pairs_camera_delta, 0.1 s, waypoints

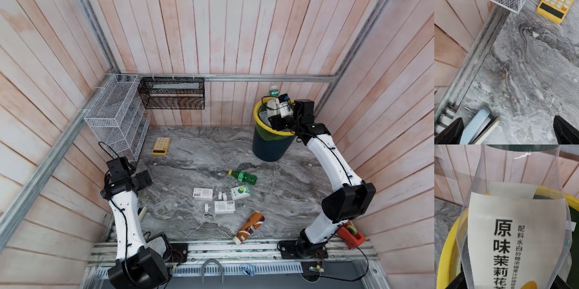R 281 -131 832, -23 -35 91, 94 -32 12, 60. L -357 171 771, -25 15 96, 88 -37 29, 90. Camera 895, 1 -62 -78

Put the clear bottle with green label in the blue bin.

R: position x=+7 y=-39 z=-7 rotation rx=+14.4 ry=-5.1 rz=+14.3 grip=-40 | L: position x=+1 y=+0 z=+0 rotation rx=-0.1 ry=-0.4 rz=+0.2 grip=+1
